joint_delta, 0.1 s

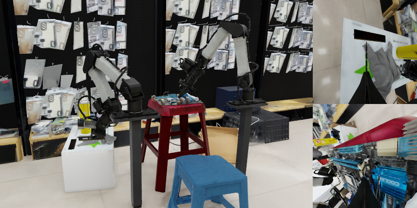R joints 36 102 47 -7 -18 59, 273 -49 465, 18 51 -84, -27 -79 -54, 0. L joints 28 151 24 75 -8 -55, 254 469 285, 47 41 -78, 88 -19 44, 2. Camera -1019 617 784, 90 -36 -25, -37 -93 1

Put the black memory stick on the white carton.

R499522490479521501500 L507552508535505511498
